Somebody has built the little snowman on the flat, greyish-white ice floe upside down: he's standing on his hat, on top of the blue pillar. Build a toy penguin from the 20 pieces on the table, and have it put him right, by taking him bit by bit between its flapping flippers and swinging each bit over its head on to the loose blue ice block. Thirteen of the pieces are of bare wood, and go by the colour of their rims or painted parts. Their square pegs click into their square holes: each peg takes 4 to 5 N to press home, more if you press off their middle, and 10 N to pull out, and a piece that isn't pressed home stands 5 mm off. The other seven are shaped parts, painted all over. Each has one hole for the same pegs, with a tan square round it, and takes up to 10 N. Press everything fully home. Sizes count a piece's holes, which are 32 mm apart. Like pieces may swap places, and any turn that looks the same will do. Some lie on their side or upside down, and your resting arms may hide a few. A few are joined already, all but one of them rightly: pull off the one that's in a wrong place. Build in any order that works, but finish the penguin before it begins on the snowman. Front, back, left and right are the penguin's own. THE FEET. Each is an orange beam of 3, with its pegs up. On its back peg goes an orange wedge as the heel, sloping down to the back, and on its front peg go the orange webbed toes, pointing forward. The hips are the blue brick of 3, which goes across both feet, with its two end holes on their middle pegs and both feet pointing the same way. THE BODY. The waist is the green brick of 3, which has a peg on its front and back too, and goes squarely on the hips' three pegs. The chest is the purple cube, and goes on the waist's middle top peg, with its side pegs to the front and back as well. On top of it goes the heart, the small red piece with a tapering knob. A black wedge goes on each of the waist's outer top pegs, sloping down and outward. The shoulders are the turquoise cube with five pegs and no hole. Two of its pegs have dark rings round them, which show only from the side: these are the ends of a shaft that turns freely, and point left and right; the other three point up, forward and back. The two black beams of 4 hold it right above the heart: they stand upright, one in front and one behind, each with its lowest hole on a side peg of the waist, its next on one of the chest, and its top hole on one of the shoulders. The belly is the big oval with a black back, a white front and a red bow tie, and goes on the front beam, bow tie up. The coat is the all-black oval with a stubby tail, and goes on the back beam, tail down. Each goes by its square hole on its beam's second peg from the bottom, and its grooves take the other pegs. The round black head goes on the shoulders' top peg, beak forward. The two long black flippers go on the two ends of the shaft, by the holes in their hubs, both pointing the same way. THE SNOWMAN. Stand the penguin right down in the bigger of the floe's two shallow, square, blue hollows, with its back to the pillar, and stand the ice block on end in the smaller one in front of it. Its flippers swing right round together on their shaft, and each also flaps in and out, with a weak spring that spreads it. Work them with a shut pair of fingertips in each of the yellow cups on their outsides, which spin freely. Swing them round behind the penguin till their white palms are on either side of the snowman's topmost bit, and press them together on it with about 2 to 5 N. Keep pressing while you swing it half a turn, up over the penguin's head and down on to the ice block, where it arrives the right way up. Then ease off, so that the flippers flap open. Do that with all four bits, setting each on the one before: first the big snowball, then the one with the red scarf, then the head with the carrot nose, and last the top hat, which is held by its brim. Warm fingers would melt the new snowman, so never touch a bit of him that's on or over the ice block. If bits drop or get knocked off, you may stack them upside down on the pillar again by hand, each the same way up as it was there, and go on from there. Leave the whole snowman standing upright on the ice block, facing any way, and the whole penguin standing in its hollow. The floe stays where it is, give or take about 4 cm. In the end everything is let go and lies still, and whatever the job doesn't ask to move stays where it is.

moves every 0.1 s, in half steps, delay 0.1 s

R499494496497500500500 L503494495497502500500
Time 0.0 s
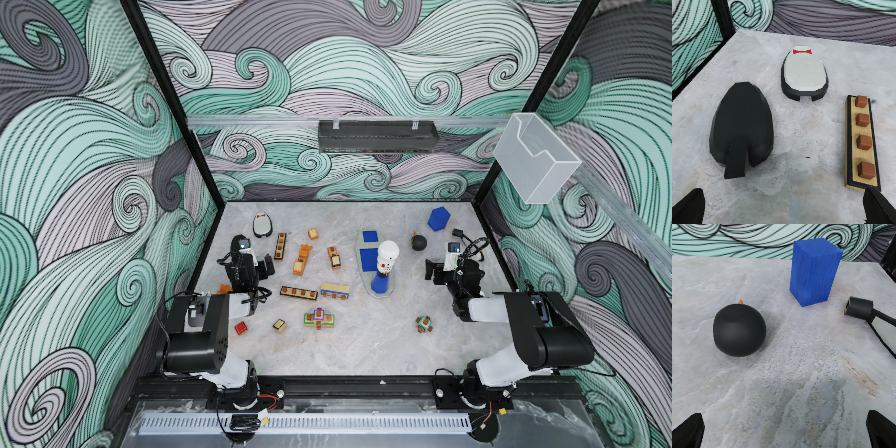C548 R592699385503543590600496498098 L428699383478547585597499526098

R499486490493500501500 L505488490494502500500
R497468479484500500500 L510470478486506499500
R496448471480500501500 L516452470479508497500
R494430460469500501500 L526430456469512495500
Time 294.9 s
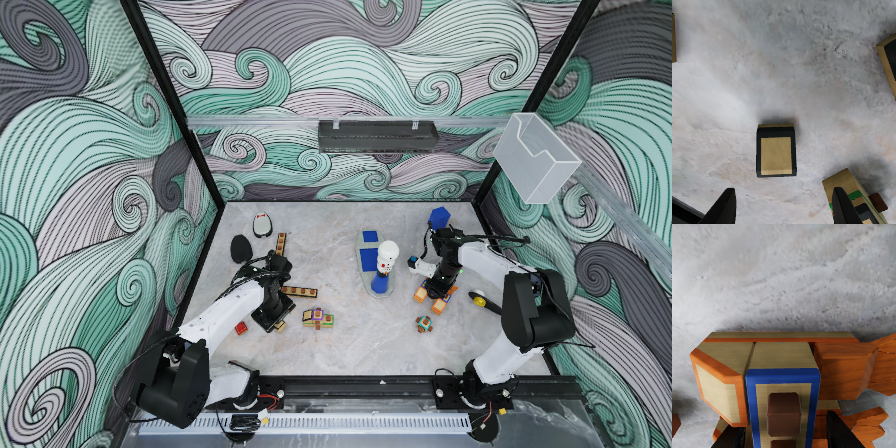C548 R582707360500600503563497578047 L458701332504600501562497579059

L492512494497498505500
L492510494497498505500
L491510492497498505500
L489510491495498507500
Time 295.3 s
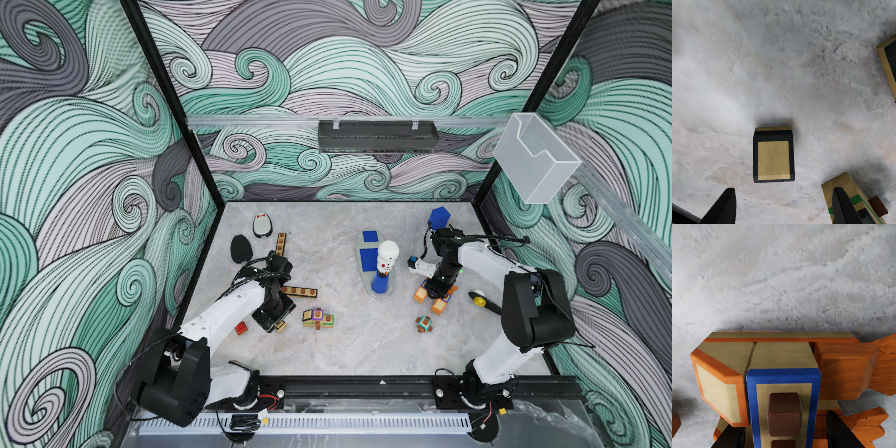C548 R582707360500600503563497578047 L458702332504600501562497579059

L489510491495498507500
L489510491495498507500
L489510491495498507500
L489510491495498507500
L489510491495498507500
L489510491495498507500
L491508492497498505500
L493504495
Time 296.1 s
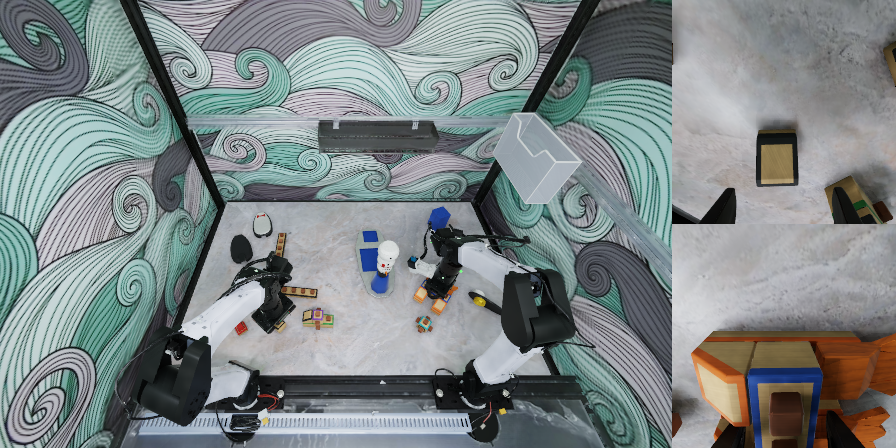C548 R582707360500600503563497578047 L457703332502600500561498579059

L496502495
hold
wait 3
L499508498
L500516497
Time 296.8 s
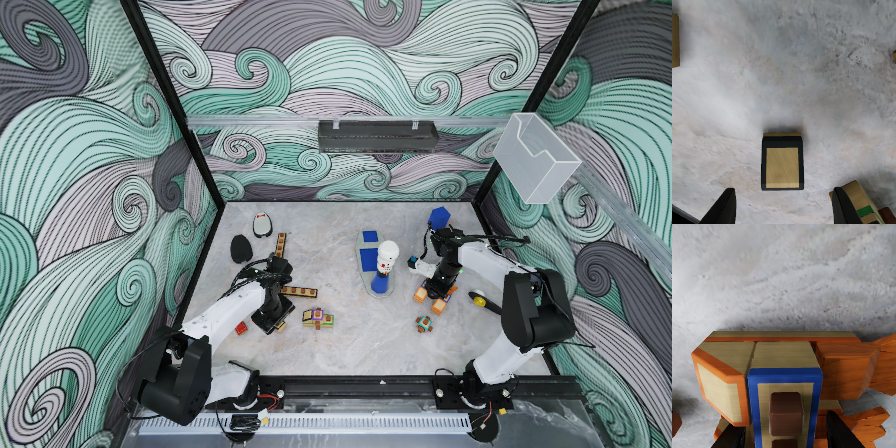C548 R582707360500600503563497578047 L457704331501600500561500579059

L502528499
L503532503
L504528507
L504522510
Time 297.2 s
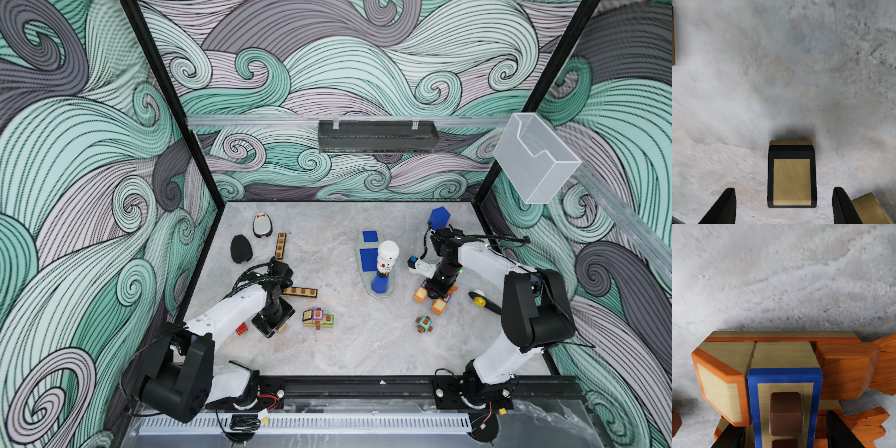C548 R582707360500600503563497578047 L456708330500600498561501579059

L505520512
L504520507
L504516507
L504516507
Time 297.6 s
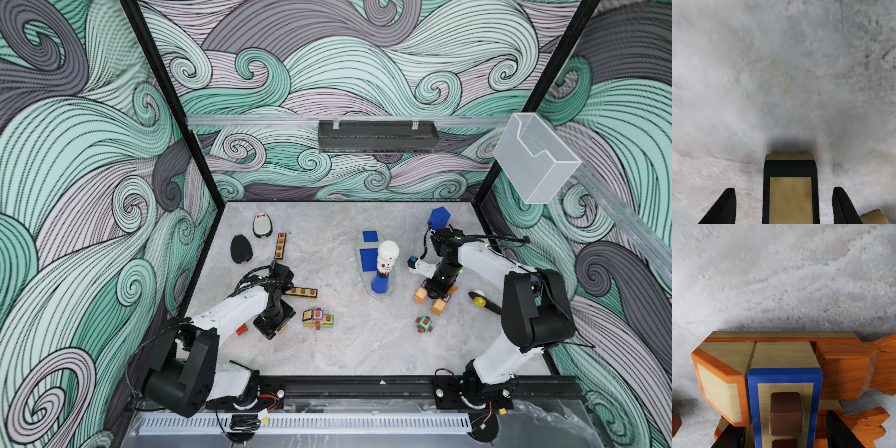C548 R582707360500600503563497578047 L457711330501600498561501579059

L504516507
L502516506
L502510506
L502504506
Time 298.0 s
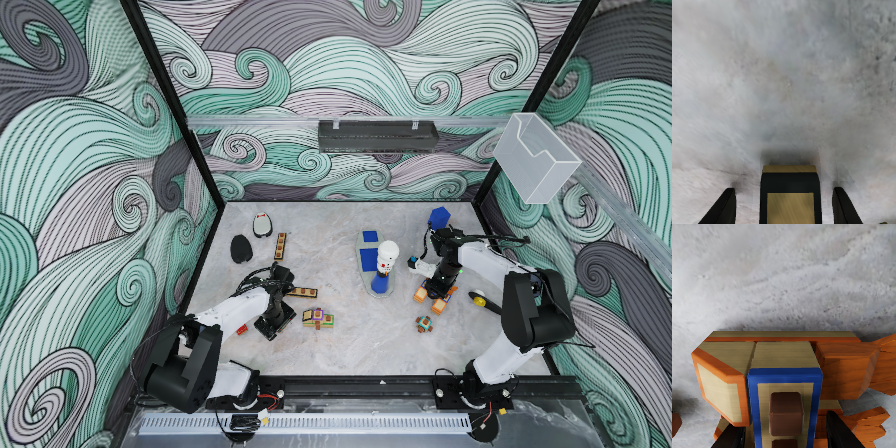C548 R582707360500600503563497578047 L457714330501600499561501579059

L502502506
hold
hold
hold
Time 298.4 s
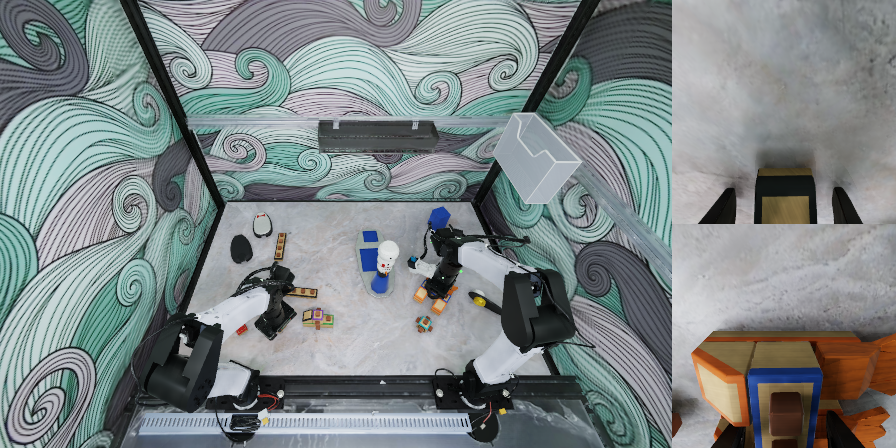C548 R582707360500600503563497578047 L457714331501600500561500579059

hold
L500500500500500500460
L500500500500500500460
L500500500500500500460
L500500500500500500470
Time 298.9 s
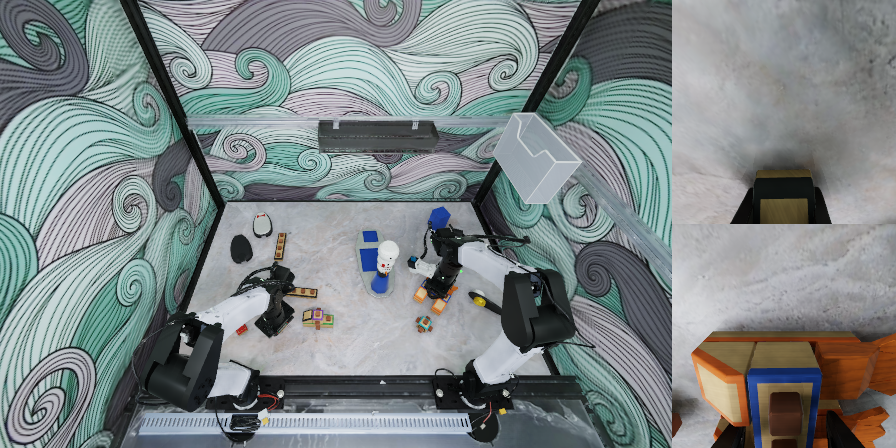C548 R582707360500600503563497578047 L457714331501600500561500579031

L500500500500500500470
L500500500500500500470
L500488500
L500476500
L500458500500502500490
L503442503500504500490
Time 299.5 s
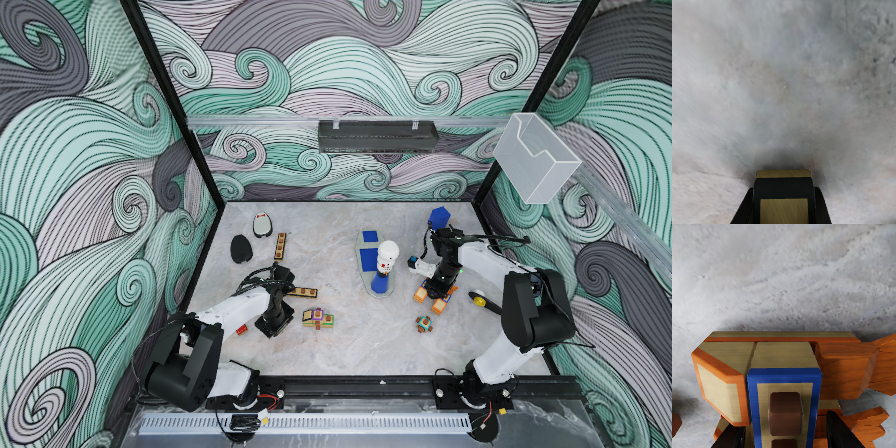C548 R582707360500600503563497578047 L457713331501600499561500579031

L508434503502512499490
L509436498500520500490
L512438492496534501490
L518436493496546501490
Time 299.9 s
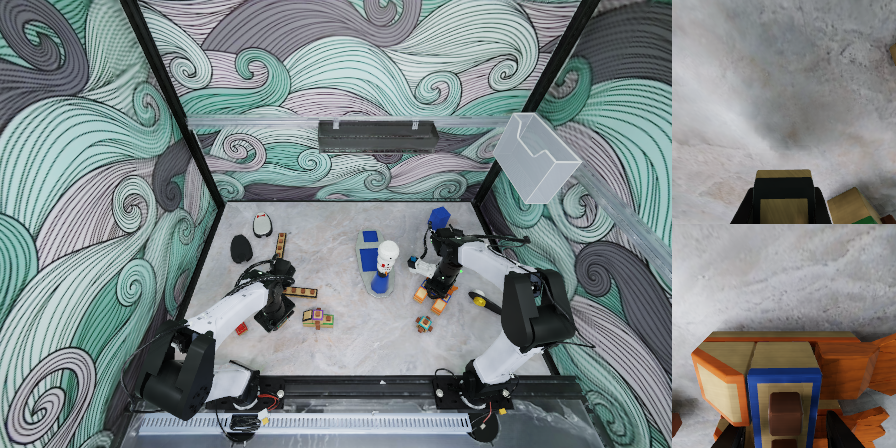C548 R582707360500600503563497578047 L458705332501600501564499576031

L522436494497554503490
L522438492497558503490
L521444490496558501490
L519446491496558501490
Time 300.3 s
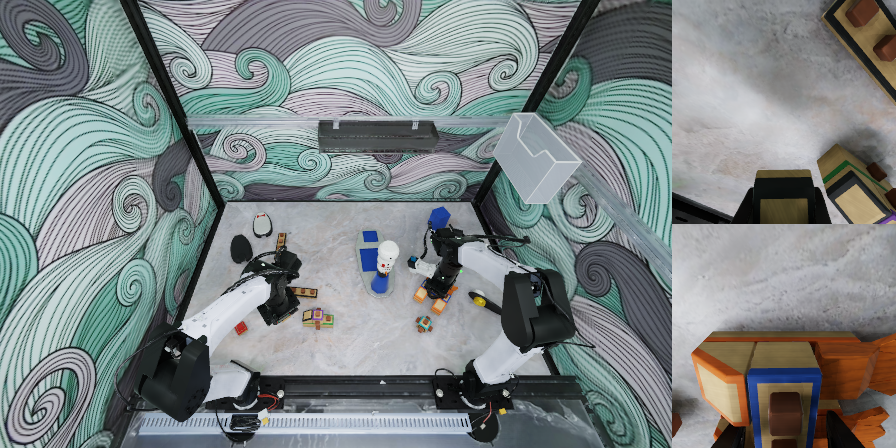C548 R582707360500600503563497578047 L462697333501600501579498561031

L520454493496558501490
L522460494496560501490
L522470494496560501490
L523474496496560501490
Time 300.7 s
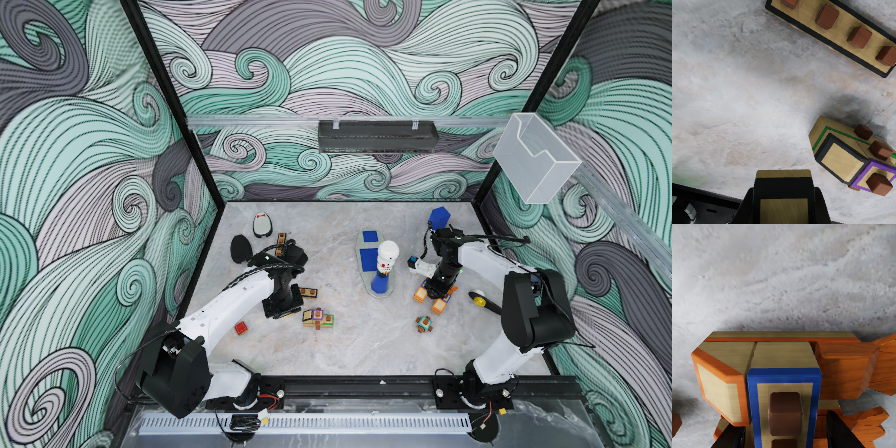C548 R582707360500600503563497578047 L466690333501600500594499535031

L524476497497562500490
L526476499497562500490
L527478501500560500490
L527478501500560500490
